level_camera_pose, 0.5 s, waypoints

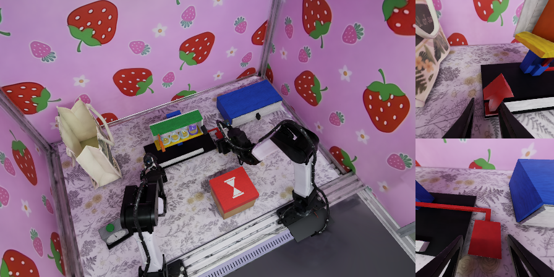R 62 1058 714, -45 51 74, 86 0 52, 72. L -249 1048 558, -30 34 89, 95 0 32, 37. Camera 1096, 0 83 56, 100 1 0
R515765428455551574586500552072 L438762389470534589595500532037

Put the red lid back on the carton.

R518762424455554572585500553072 L440761385472534590595499530040
